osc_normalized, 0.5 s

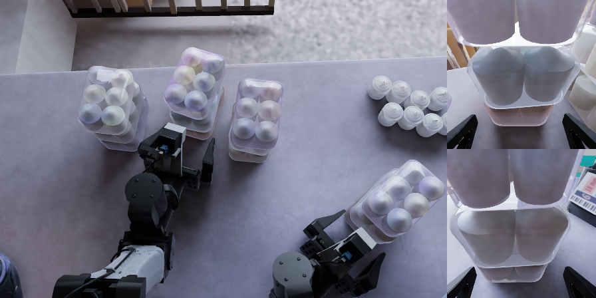R 377 -220 28, 61 -76 -23, -78 -63 2, 94. L 565 87 26, 92 -29 -25, -30 -95 0, 94. Camera 304 2 753, 31 2 -95, 0 -100 -2

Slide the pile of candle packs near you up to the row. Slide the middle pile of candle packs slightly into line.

[0.024, -0.060, -0.020, 0.002, 0.020, -0.011, -1.00, 0.074, -0.022, 0.010, 0.008, -0.006, 0.004, -1.00]
